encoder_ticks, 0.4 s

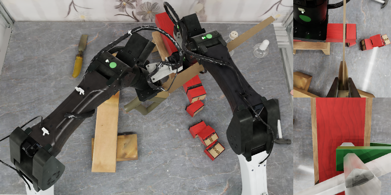R joints 21 130 122 -62 1 2, 487 -117 124, 31 11 -94, 33 -94 0, 50. L joints -38 113 111 -58 18 28, 357 -29 215, 18 -53 -83, -94 -34 1, 17. Camera -1 -1 958, 40 1 -92, 1 -100 -1
2290,3528,3438,1340,2054,2069,50,1618,3332,3307,1388,2258,2366,17

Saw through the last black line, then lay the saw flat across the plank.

2289,3534,3432,1345,2054,2070,9,1623,3303,3286,1380,2261,2370,0
